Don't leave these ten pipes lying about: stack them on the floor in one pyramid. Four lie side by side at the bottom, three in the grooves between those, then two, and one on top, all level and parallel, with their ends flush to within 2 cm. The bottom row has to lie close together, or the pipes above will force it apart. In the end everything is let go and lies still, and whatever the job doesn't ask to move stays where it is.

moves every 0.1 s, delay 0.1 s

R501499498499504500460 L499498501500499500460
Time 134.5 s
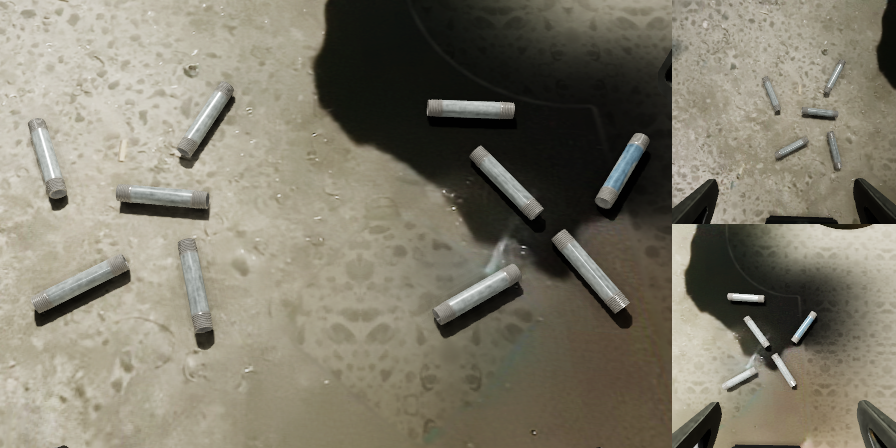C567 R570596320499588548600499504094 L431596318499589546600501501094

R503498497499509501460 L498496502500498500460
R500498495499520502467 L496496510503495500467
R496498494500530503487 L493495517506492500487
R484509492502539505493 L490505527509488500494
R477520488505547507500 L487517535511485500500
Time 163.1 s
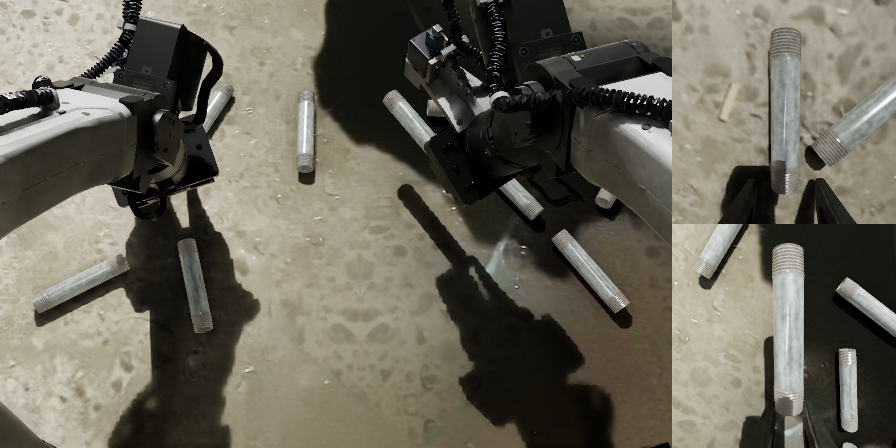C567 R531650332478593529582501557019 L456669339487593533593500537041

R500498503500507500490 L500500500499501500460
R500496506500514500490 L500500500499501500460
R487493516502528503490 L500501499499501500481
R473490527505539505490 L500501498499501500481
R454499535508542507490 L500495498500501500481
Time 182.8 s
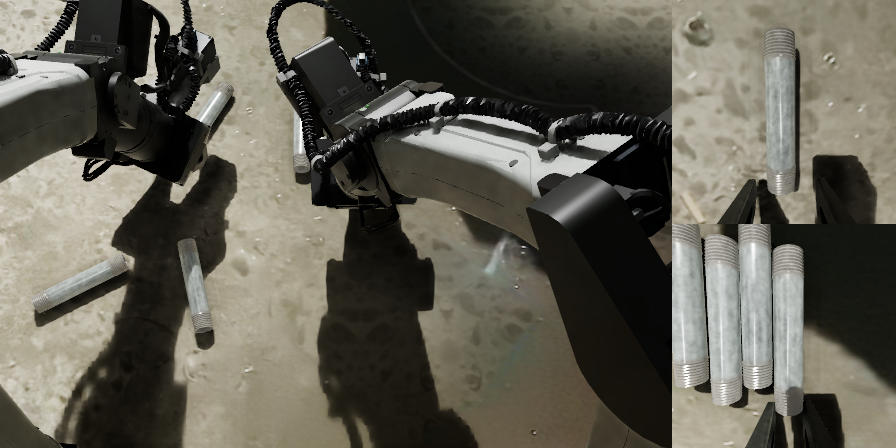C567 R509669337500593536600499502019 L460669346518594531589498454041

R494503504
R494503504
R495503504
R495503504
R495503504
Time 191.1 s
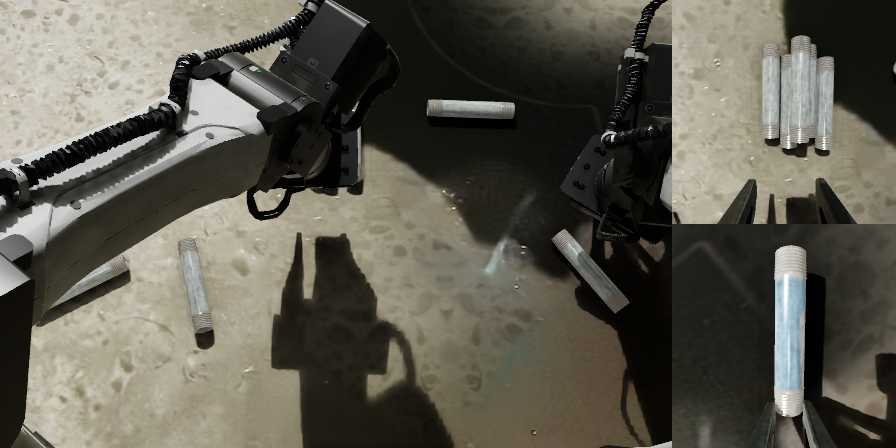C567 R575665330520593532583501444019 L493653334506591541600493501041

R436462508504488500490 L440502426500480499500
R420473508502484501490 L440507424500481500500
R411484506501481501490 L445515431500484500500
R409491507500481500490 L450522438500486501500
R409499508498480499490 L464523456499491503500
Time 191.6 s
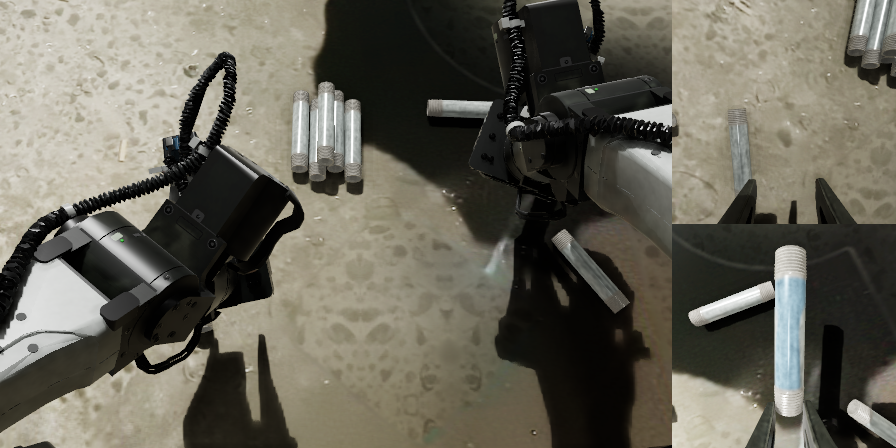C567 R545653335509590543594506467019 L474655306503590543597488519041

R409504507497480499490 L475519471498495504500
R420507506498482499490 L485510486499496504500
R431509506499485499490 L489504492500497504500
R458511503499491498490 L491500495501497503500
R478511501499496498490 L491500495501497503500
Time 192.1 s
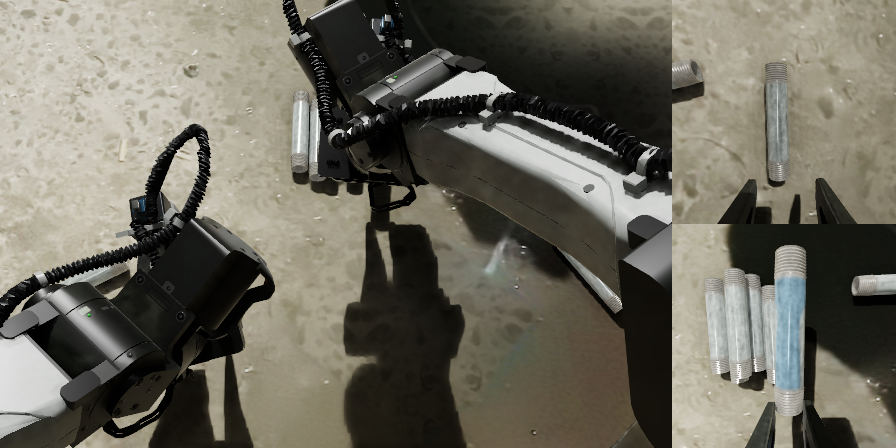C567 R509656338497591541600505497019 L469661297501591541597489522041

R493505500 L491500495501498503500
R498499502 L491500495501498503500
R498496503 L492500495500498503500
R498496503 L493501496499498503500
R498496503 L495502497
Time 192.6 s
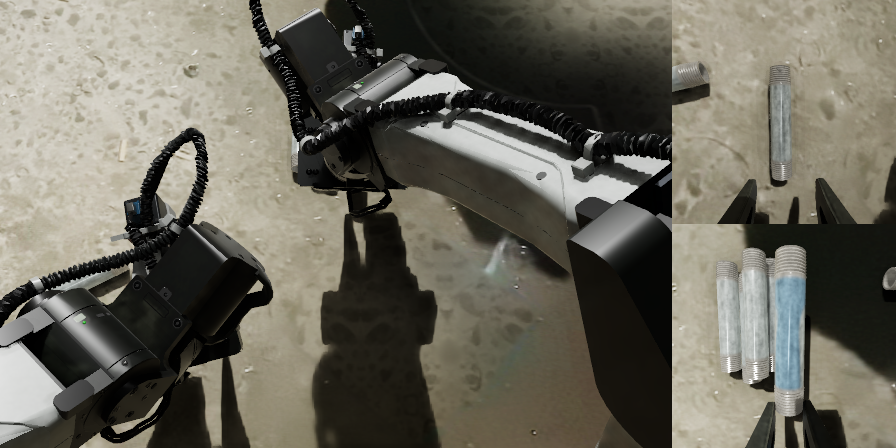C567 R506659337497592539600503499019 L468660297499590543597490524041

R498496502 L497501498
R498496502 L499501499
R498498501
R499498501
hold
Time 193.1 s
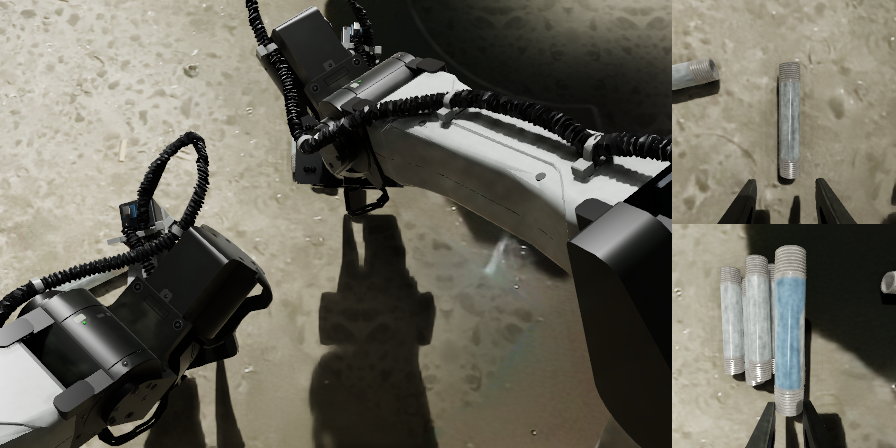C567 R506658338498592540600503499019 L467661296497591542596491525041

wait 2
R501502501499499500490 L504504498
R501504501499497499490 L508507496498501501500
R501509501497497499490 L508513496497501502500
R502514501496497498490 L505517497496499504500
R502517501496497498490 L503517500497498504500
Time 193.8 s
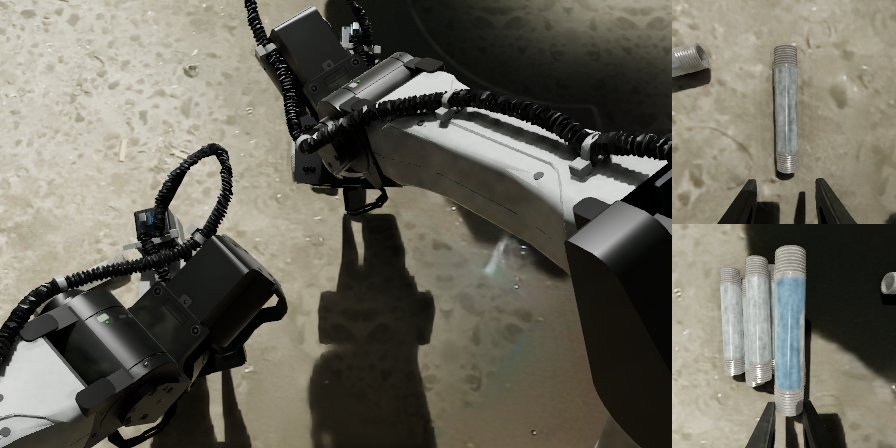C567 R506659338499592539600502499019 L468664294494593537597497523041

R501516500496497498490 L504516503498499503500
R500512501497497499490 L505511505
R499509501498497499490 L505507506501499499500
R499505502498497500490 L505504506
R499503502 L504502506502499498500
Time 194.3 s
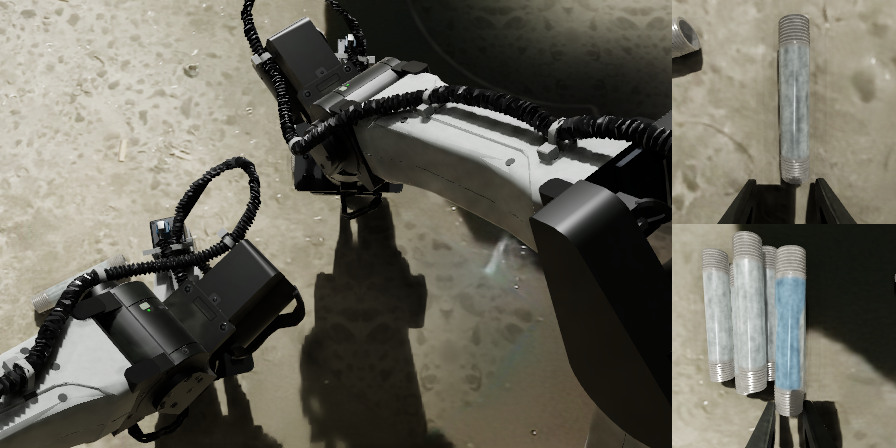C567 R506663338501593537600499499019 L468669293489594533597503523041

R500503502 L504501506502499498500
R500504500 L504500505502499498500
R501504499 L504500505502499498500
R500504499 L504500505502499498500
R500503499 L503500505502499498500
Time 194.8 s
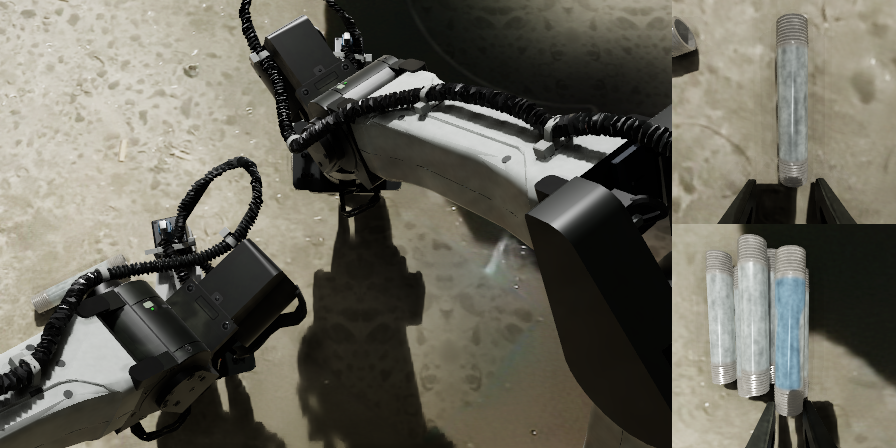C567 R505663338500593536600499501019 L468669293490594533597502524041

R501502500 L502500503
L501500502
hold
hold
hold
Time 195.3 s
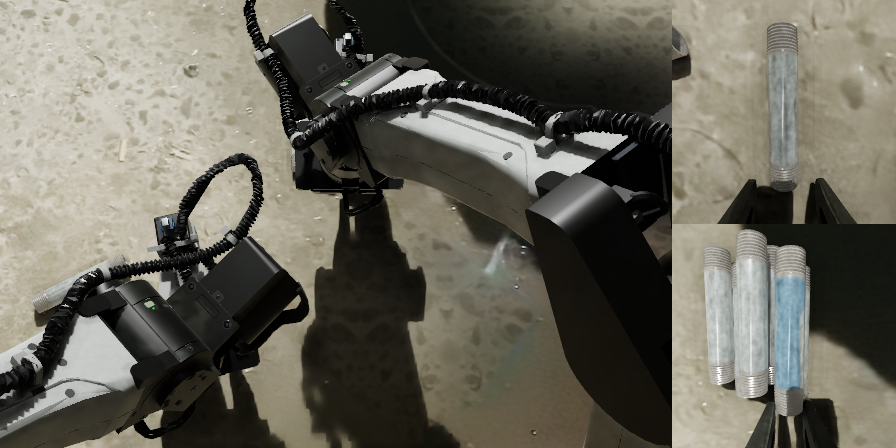C567 R506664338500594535600500502019 L469669294491593534597500524041

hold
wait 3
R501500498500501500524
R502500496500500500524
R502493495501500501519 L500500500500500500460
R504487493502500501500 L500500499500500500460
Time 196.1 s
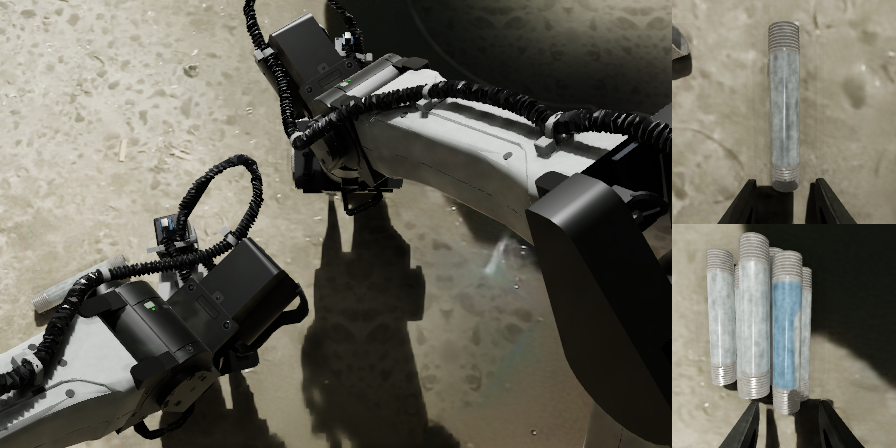C567 R505664339499593536600500502041 L469669294491593534597501524030

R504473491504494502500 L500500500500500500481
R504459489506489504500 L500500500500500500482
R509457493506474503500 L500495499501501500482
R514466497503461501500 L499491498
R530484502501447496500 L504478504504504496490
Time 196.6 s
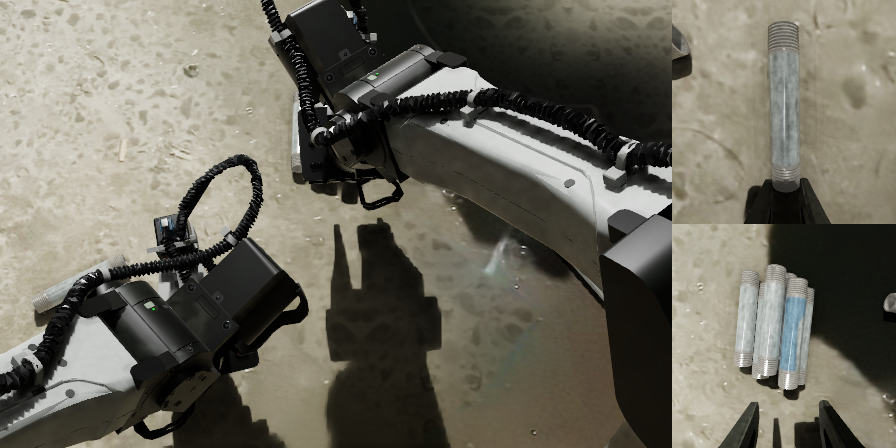C567 R506653339490591541599504515042 L469669294491593534597501524019

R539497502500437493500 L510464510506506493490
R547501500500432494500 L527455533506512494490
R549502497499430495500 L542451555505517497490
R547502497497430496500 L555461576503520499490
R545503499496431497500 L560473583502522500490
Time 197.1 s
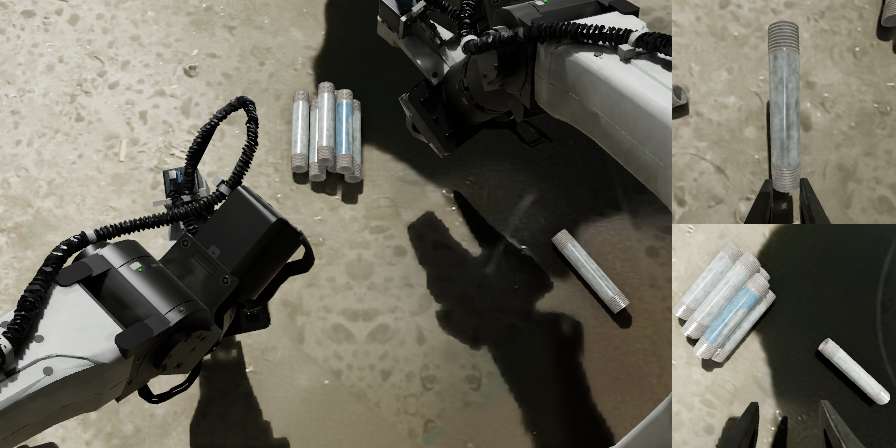C567 R531651350473591530565494576042 L477656308497592540599497516019

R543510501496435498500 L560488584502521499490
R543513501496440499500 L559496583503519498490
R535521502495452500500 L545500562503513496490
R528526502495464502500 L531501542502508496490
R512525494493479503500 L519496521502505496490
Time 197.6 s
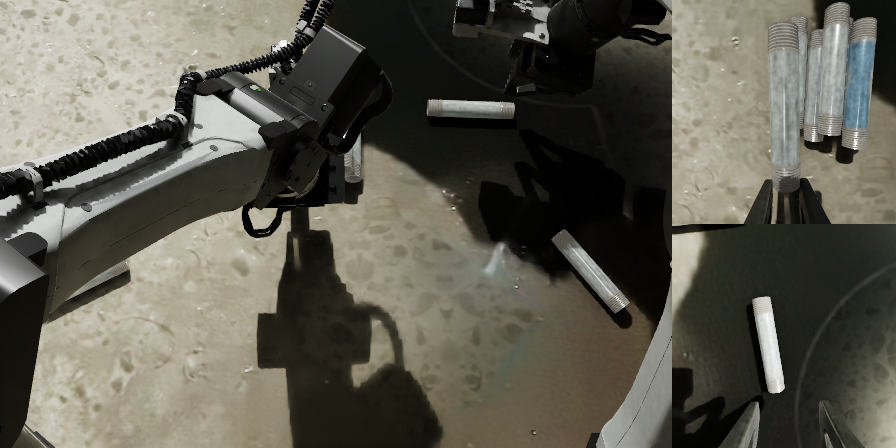C567 R552655364468593517514487598042 L491659333498592538600501502019

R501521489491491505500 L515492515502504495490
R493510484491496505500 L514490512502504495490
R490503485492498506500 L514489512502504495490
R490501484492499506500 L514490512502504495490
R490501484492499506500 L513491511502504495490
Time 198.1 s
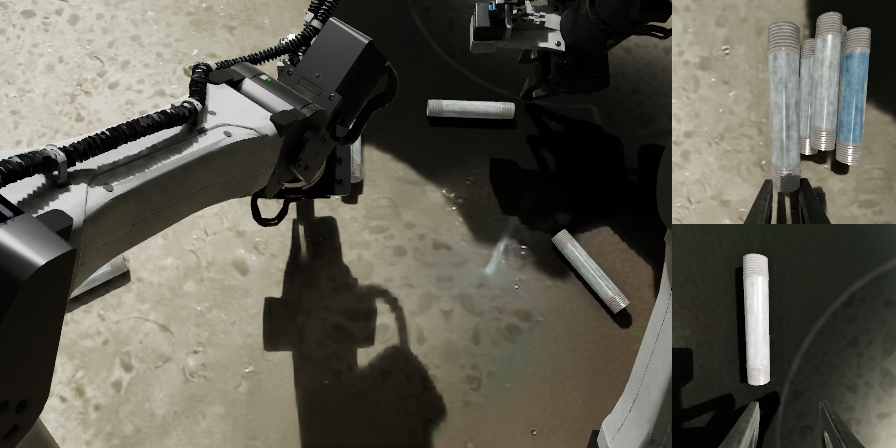C567 R556661366468594513502487599042 L493659336500592538600500501019

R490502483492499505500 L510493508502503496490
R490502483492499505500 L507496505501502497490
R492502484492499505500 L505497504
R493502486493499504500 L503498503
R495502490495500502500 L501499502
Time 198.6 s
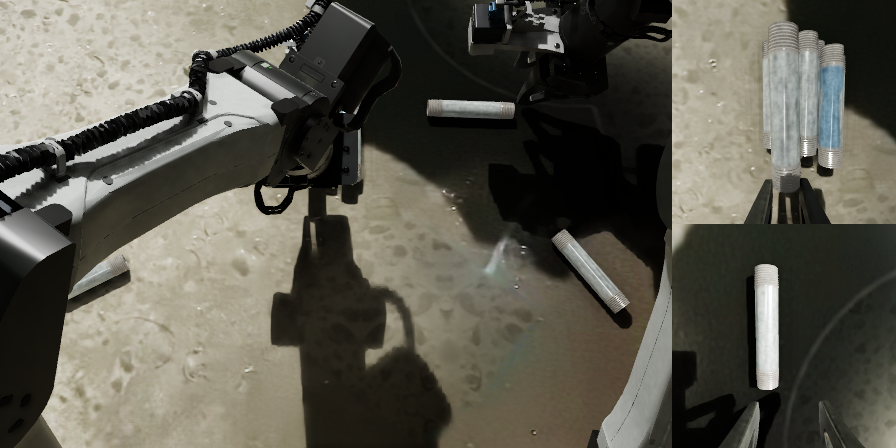C567 R554662363464593508502492600042 L495658338504592539600497498019

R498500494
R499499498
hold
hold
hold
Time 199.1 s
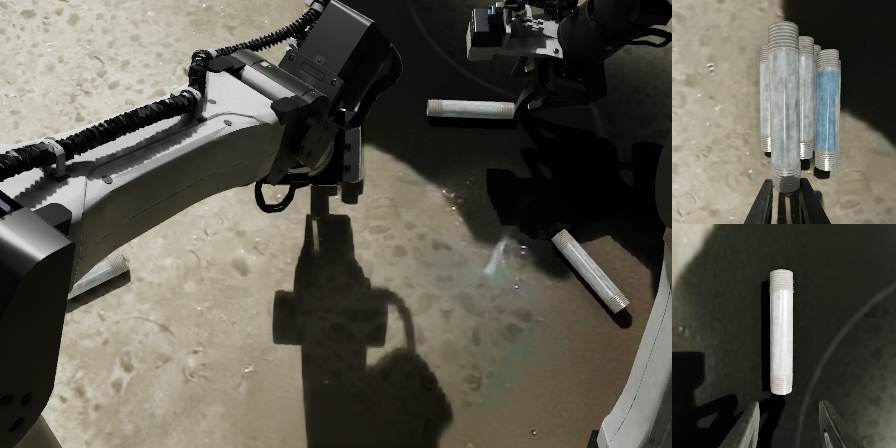C567 R554662362463593506502495600042 L495657338504592539600496498019

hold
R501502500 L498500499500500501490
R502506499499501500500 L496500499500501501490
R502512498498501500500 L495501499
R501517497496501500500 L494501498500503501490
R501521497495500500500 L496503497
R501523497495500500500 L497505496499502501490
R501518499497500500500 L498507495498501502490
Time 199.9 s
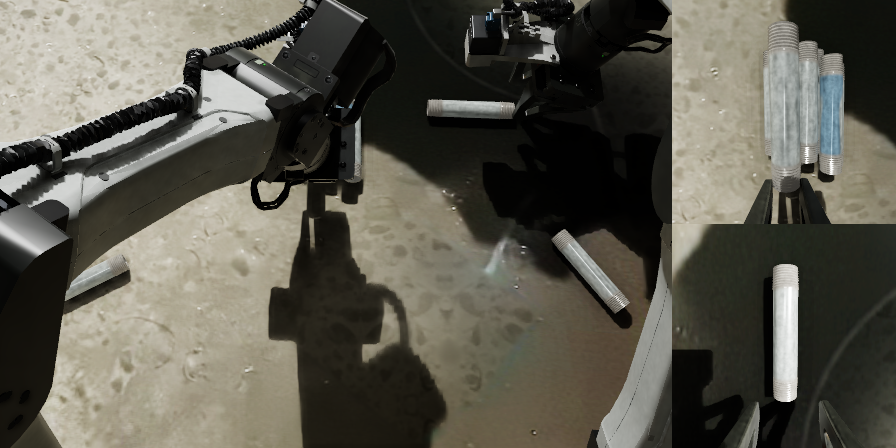C567 R554665361463593503502498600042 L494658339504592540600497497019

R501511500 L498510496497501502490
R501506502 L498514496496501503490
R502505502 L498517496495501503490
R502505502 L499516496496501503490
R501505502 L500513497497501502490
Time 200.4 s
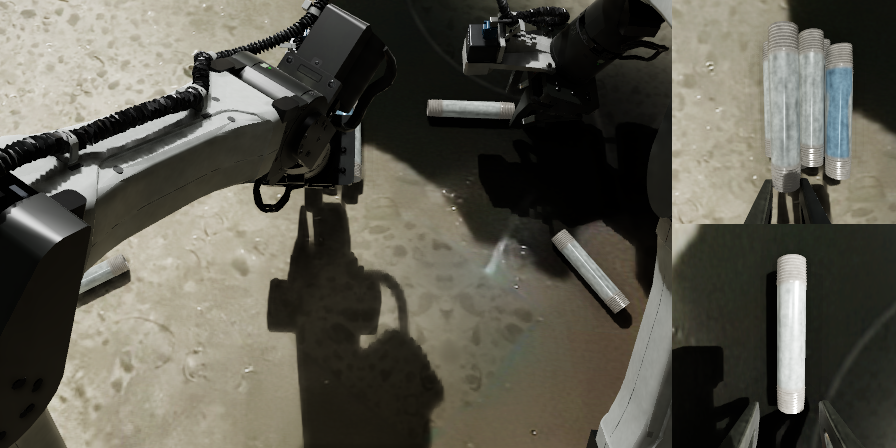C567 R553668360463593500502500600042 L494661339502593537600499497019

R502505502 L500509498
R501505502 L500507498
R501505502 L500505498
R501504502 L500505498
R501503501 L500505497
